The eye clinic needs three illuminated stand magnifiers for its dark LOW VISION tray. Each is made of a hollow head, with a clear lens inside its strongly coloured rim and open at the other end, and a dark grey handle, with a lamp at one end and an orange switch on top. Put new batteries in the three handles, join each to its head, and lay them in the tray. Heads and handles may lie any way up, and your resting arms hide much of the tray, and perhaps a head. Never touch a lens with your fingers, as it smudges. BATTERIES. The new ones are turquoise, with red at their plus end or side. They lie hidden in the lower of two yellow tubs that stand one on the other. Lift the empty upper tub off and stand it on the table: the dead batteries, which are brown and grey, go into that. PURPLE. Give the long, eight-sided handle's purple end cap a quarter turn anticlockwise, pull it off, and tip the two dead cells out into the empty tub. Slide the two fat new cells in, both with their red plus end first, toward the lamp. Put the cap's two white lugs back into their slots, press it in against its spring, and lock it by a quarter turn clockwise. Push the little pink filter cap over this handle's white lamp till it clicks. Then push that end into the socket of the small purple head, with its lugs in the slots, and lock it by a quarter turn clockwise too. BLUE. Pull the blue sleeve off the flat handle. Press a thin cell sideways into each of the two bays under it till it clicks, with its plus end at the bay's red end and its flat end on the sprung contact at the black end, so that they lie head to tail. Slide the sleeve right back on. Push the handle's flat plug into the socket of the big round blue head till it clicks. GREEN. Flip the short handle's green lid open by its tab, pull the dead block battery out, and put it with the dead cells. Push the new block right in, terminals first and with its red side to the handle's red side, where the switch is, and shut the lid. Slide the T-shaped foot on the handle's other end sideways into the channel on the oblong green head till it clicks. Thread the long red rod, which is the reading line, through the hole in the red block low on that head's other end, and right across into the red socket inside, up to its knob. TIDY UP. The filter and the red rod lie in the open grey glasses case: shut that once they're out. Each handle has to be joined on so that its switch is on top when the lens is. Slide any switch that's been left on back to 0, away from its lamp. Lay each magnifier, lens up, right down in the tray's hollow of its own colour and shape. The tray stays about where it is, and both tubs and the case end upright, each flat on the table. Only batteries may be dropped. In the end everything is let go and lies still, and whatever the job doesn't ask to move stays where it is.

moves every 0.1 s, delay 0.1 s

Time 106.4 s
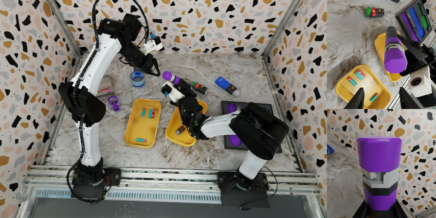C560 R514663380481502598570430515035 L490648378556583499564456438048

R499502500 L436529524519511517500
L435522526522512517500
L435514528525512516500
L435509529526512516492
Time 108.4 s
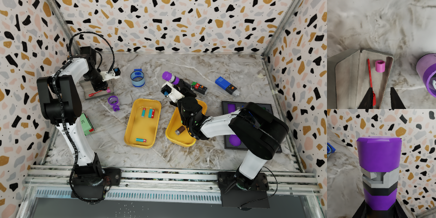C560 R514663380481503598570430516035 L422696397506597524547518413024

L496490509506498500500
L497491508506498500500
L498491506505499500500
L499492504503499500500
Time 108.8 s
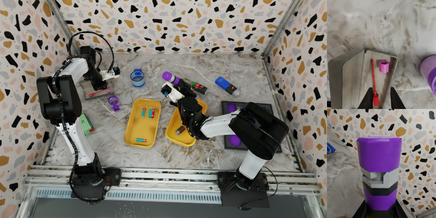C560 R514663380481503598570430516035 L421695398506596526547521414024

L500492502
L500492501
L500493501
L500495501
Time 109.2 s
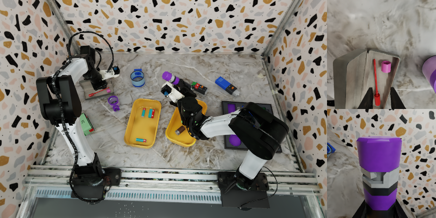C560 R514663380481503598570430516035 L421694399506596528547522415024

L500498500
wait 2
L500504504501500500500
L500508508503501500500
L500519511
